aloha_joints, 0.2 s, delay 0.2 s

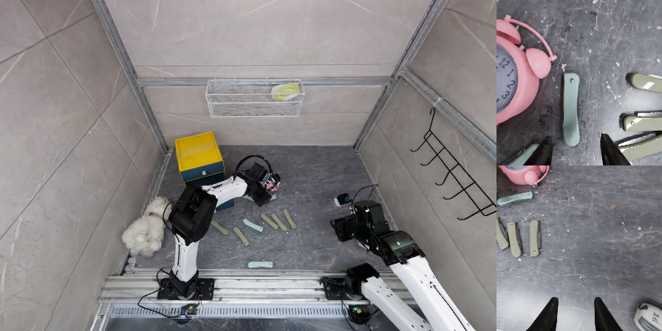R joints 17 34 39 -54 1 1, 189 -253 168, 61 17 -77, 26 -96 0, 34. L joints -36 112 78 -30 11 20, 357 1 63, 23 -41 -88, -86 -52 1, 43. Camera -135 70 875, 65 1 -76, 0 -100 -1
[-0.629, 1.961, 1.360, -0.516, 0.188, 0.352, 0.46, 0.289, 0.600, 0.677, -0.950, 0.017, 0.011, 0.37]

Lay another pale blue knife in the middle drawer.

[-0.629, 1.964, 1.364, -0.504, 0.190, 0.354, 0.45, 0.289, 0.600, 0.677, -0.950, 0.017, 0.011, 0.36]
